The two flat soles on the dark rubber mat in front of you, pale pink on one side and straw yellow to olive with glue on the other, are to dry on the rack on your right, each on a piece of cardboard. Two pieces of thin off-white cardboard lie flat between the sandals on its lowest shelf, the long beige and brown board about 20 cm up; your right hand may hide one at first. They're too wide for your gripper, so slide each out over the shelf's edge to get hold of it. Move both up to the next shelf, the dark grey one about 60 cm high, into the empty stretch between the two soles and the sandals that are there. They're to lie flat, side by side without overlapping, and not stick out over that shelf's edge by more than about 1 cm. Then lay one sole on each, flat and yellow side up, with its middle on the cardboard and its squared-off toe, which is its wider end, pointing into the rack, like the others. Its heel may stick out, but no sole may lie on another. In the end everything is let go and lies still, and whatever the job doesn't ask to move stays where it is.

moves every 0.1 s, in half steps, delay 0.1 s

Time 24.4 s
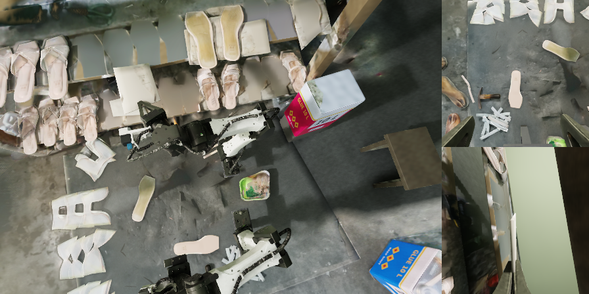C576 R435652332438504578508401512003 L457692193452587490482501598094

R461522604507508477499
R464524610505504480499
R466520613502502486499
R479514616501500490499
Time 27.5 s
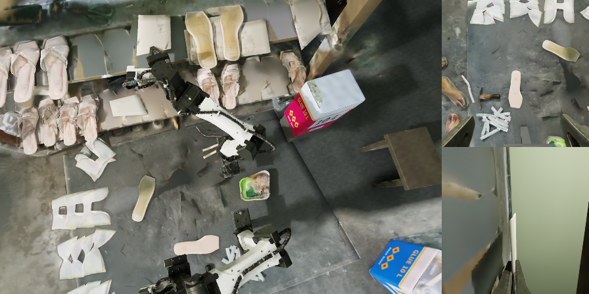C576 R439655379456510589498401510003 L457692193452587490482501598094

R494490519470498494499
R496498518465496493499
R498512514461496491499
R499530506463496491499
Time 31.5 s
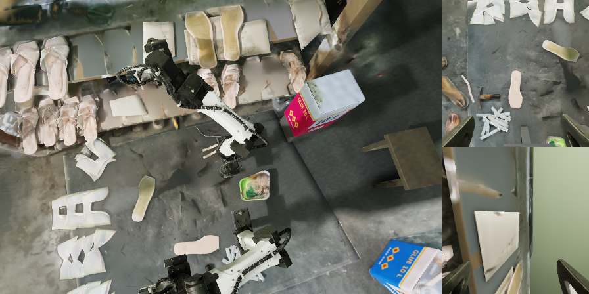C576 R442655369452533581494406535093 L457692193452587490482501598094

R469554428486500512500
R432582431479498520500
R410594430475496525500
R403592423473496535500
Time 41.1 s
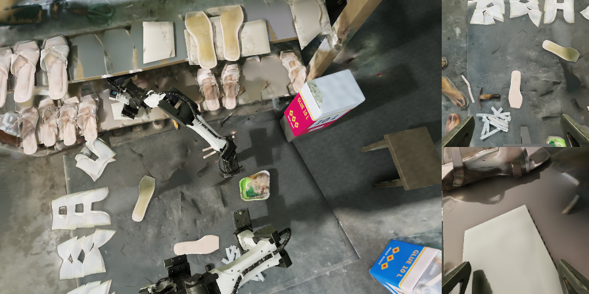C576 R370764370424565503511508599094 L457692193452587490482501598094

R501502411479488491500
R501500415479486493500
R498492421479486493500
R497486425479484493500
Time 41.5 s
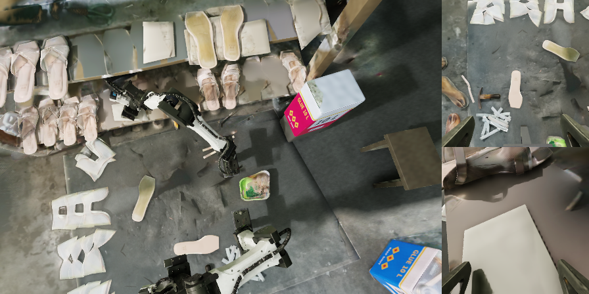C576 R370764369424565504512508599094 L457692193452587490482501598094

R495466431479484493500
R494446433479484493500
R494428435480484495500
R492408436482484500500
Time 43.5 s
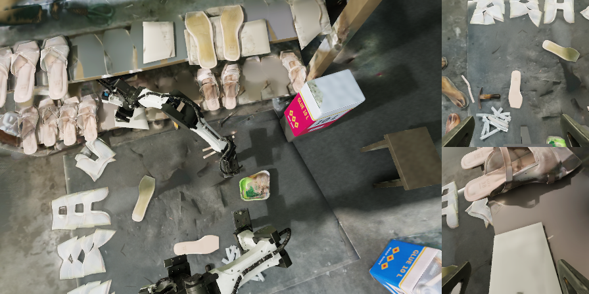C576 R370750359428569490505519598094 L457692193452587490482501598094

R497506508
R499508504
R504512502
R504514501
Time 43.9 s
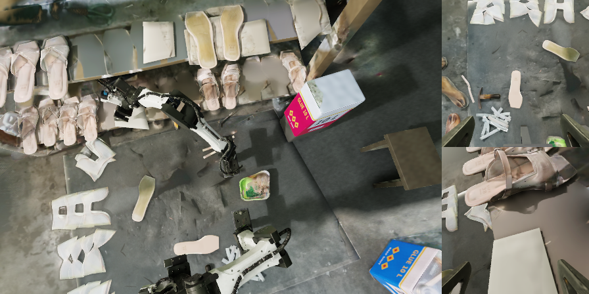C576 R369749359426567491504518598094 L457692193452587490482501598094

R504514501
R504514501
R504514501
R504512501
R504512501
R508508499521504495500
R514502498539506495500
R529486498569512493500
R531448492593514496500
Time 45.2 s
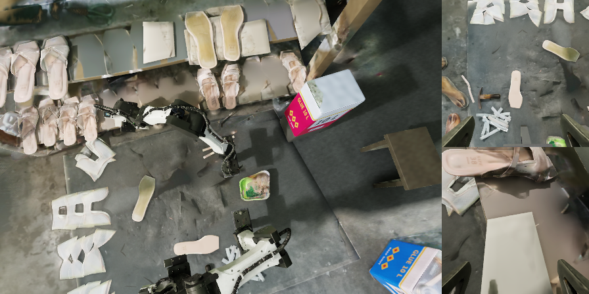C576 R378749351435567536508458590094 L457692193452587490482501598094

R559466465612526460500
R568466456610528456500
R565474466600530462500
R564492474591532467500
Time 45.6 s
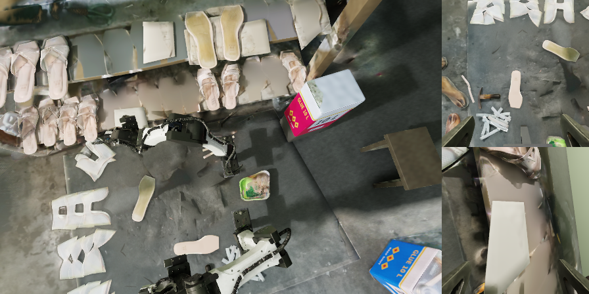C576 R384747340448551569499419559094 L457692193452587490482501598094

R555538497572532475500
R547574510557532477500
R533576526542528485500
R520562533533524494500
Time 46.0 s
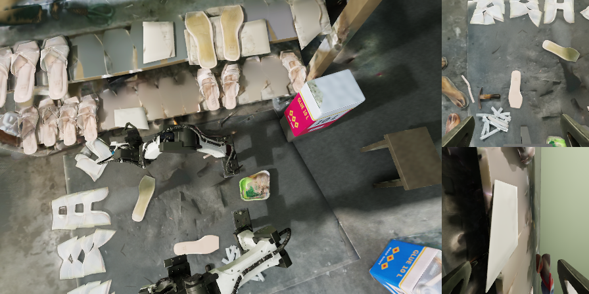C576 R389757339461535585493407535094 L457692193452587490482501598094

R506530545526516499500
R499512558522514503500
R496500564520510503500
R499498568518510500500
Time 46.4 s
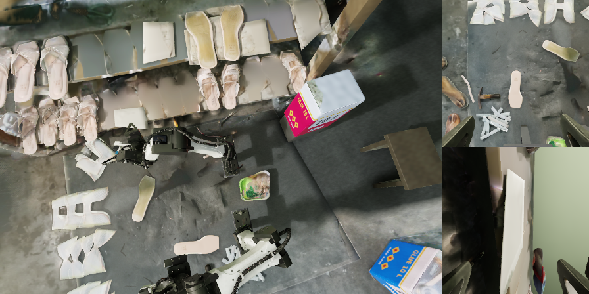C576 R387761345464527589496404527094 L457692193452587490482501598094

R502500551514508498500
R504504533511506495500
R506508517509504493500
R507512509507504493500
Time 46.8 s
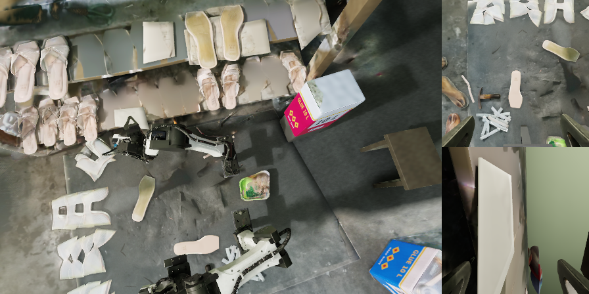C576 R386759351465522591498403523094 L457692193452587490482501598094

R511516509505504493500
R511518507503504492500
R513518508503506492500
R513520508503506492500
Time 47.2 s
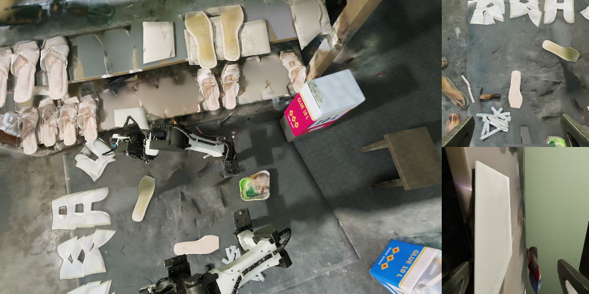C576 R385759351464522591498403522094 L457692193452587490482501598094

R513518508503504494500
R511510507503504494500
R507502505
R506498503
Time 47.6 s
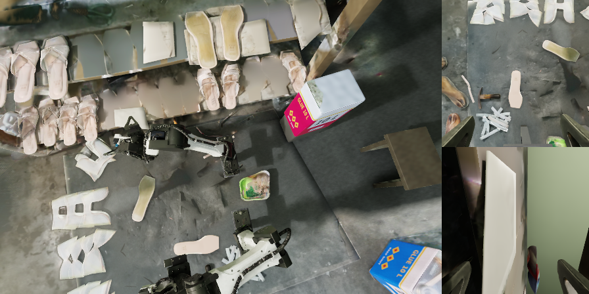C576 R387761352466522592496402522094 L457692193452587490482501598094

R504500501
hold
hold
hold
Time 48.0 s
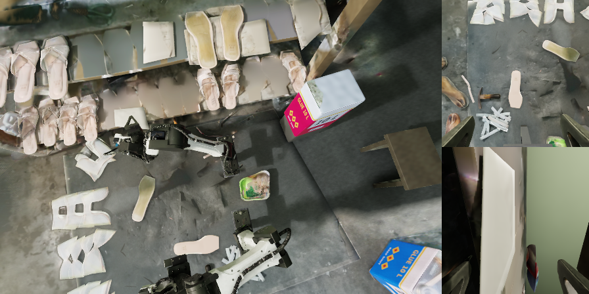C576 R387761352467521592495402521094 L457692193452587490482501598094

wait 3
R500498498500500502460 L481526492500500498500
R498498498500500502460 L464552483501500494500
R498498500500500502460 L441596470501500490500
R498498500500500502460 L424624462502500488500
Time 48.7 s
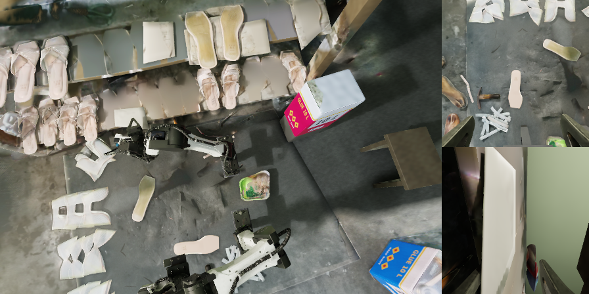C576 R387761352467521592495402521046 L455698192455589492482500598094

R498498500500500502460 L421648458502500488500
R498498500500500500473 L421656458499500490500
R498498500500500500491 L434660463497502494500
L445664469495502493500
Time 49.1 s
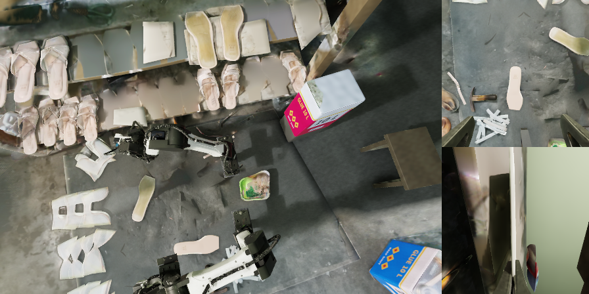C576 R387761352467521592496402521003 L446725188466594496481497598094

R498494498 L465666475493504493500
R498488498 L476668479493504493500
R498460498 L498670488493504493500
R497432496 L511668493495504493500
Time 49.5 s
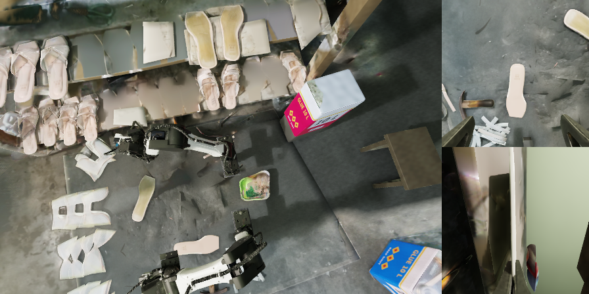C576 R387761352467521592496402521003 L445753187474596498481497598094

R497386494 L532664504495504491500
R497342494 L543658510495506491500
R495324493 L553636513495506493500
R497330494499500506499 L555616513495506493500
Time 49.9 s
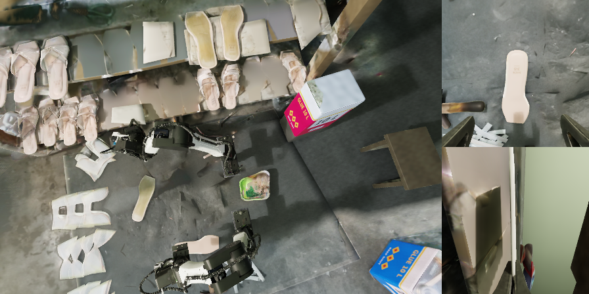C576 R387746352467522592495402521003 L455779191482598500482496598094

R503374494 L539580507492504497500
R509414495 L526556503492504499500
R509446495 L512532500494504501500
R504458497 L506518499
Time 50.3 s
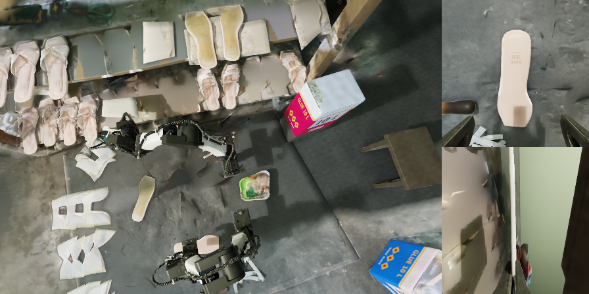C576 R387734352468522592494402521003 L460789192483598499483498598094

R502456496 L508514499
R501452496499502508499 L514514502499504494500
R499450496499502510499 L518514504499504492500
R499448496501500510499 L520514505499502492500
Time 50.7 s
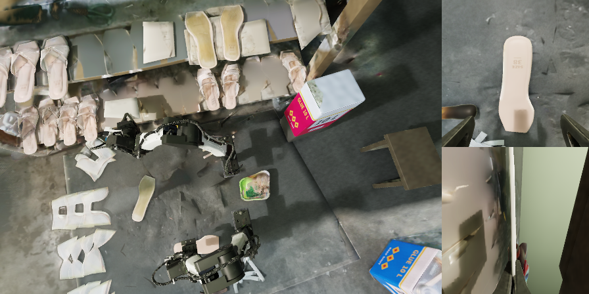C576 R387735352468523592491403521003 L458789192481598498483499599094

R499452496501500510499 L518512504499502492500
R501466496501500508499 L514508504
R499486496 L508506503
R499502496 L506502503
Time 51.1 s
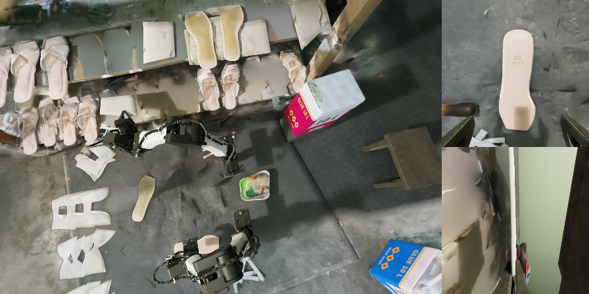C576 R387728352468521592497402521003 L460790192483599498484500599094

R499508496 L506502503
R499508496
R499508496
R498508498
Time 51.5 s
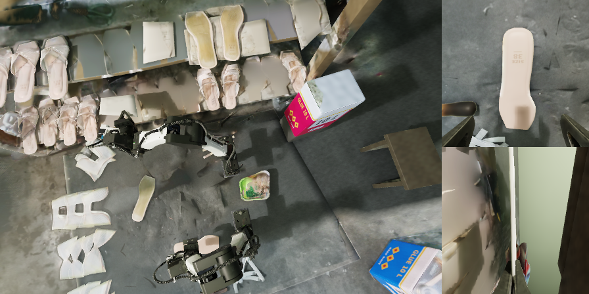C576 R387728351468521592497402521003 L460790192484599498484500599094

R500508500
R500508500
R500508500
R500506500
R500506500
R508480483500494500499 L463510487494500515500
R516452466500490500499 L429522475488502529500
R536414442500480502499 L428550479491502525500
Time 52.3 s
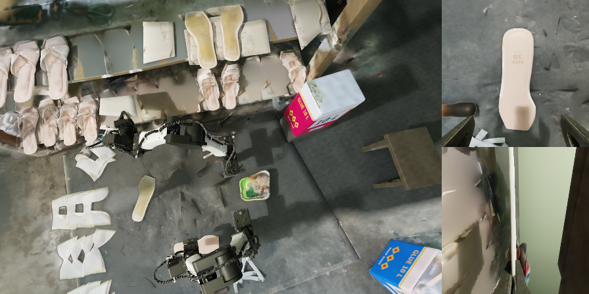C576 R387727350466521592496402521003 L459792192482598497485500599094

R553378428499474504499 L438568484494502517500
R572364424499470506499 L453574490497502510500
R580372425500466502499 L457572490497502508500
R577390437502466496499 L461558489497502508500
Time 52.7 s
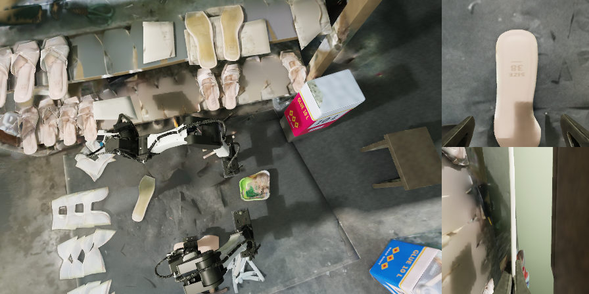C576 R397703337453517587504402521003 L457807192483599498487500599094

R567400448505468491499 L471552490497500508500
R548392468510474487499 L475540491497500506500
R536380482514480486499 L479532491
R529358498516486488499 L477522491497500506500
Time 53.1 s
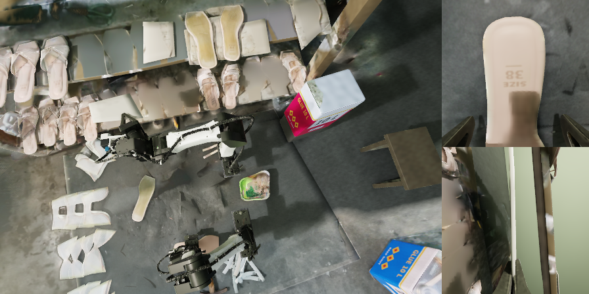C576 R407684332444513582502402518003 L458815193486599499487499599094

R530340506517490492499 L477516491497500506500
R523356527515494490499 L477512491499500506500
R514380548514498488499 L479512491499500506500
R488428581510504485499 L481508492
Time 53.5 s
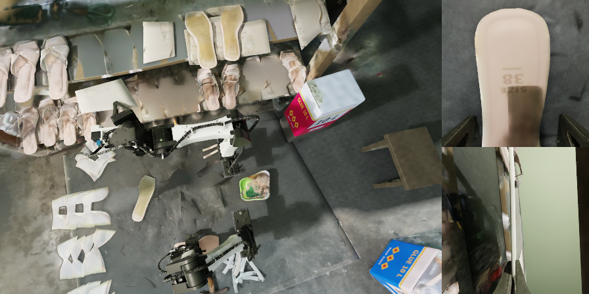C576 R411658334444507583506401512003 L458818193486599499487499599094

R462466608506508483499 L483508492
R438508625501508478499 L483508492
R425528632497504477499 L485508494
R436528623492500481499 L485508494
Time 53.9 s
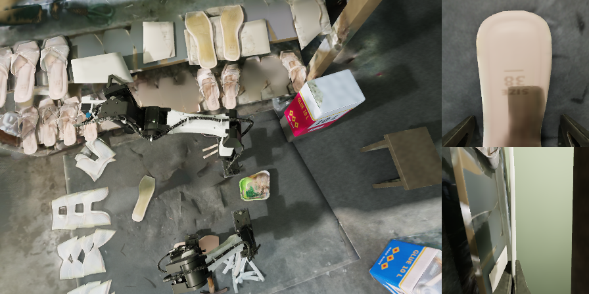C576 R407653355456508589503401510003 L458818193485599498487500599094

R450520611490496487499 L485508494
R457514581483492490499 L486506496
R464516564479490493499 L488506497
R466524544474488495499 L488506497
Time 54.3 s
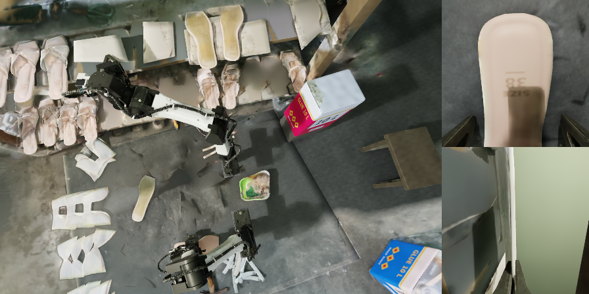C576 R403653371460514591499401515003 L458818193485599498487500599094

R469538534471488492499 L488506497
R475546525473490491499 L488506497
R477550519475490491499 L488506498
R482554512479492491499 L488506497
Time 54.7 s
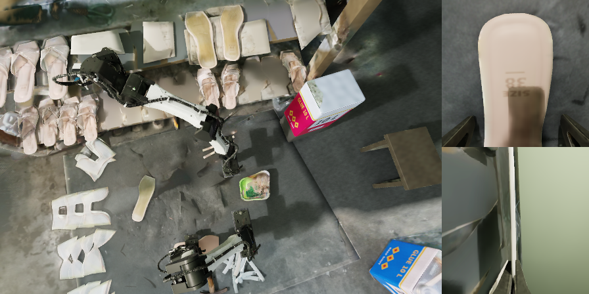C576 R401655376459524588497403525003 L458818193485599498487500599094

R485546510485492494499 L488506497
R487538508488494498499 L488506497
R487530510492494499499 L488506498
R487528510494494499499 L486506498
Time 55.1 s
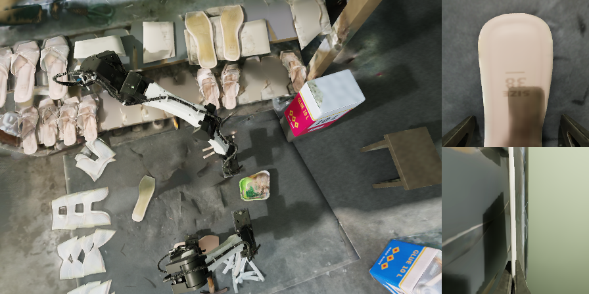C576 R400658375458528586495404529003 L458818193485599498487500599094

R489524511494496499499 L488506497
R491516509496496501499 L488506497
R491510509496496503499 L488506497
R491510509496496503499 L488506497
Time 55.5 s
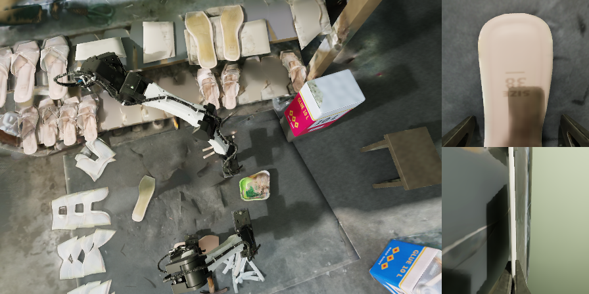C576 R400660376458530586493405530003 L458818193485599498487500599094

R491510507496496503499 L488506497
R491508505 L488506497
R492504501 L488506498
R494500501 L488506498
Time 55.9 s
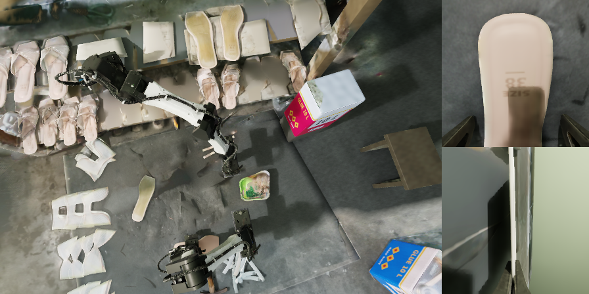C576 R399661377457531585493405532003 L458818193485599498487500599094

R496498501 L488506497
L488506497
L488506497
L488506498
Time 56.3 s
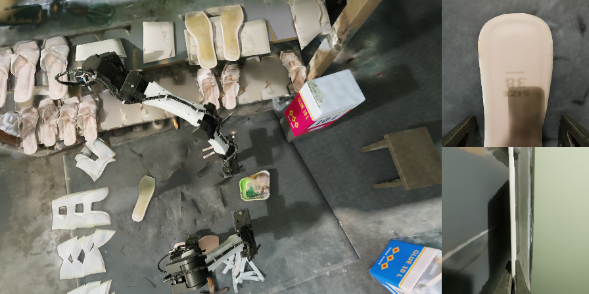C576 R399661376456531584494405532003 L458818193485599498487500599094

L488506497
L488506497
L488506497
L488506498
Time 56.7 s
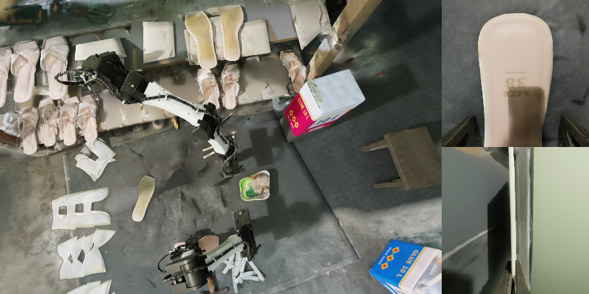C576 R399661376456531584494405532003 L458818193485599498487500599094

L488506498
R500502500500500498540 L488506497502500502460
R500502498500500498540 L488506497502500502460
R500500500500500500540 L500500500500500500460
R500500500500500500516 L500500500500500500460
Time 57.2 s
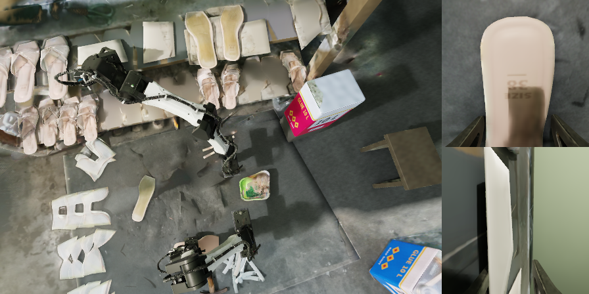C576 R399661377456531584494405532047 L457818192485599498487500599073

R500500500500500500509 L500500500500500500460
L500500500500500500460
hold
hold
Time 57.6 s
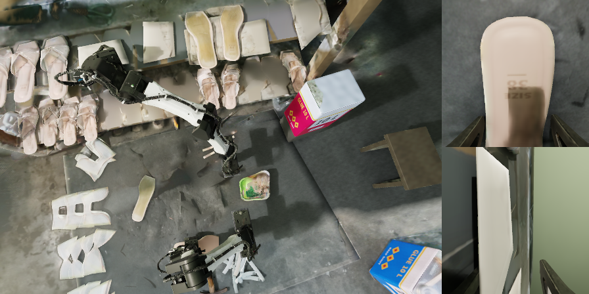C576 R399661377456531584494405532056 L457818192485599498487500599072

R503500492 L500492500
R508500487 L500484500
R514500470 L498462500
R524498457 L496438498
R537488430500500502500 L490406499499500504490
R546490407498496502500 L480382497499502508490
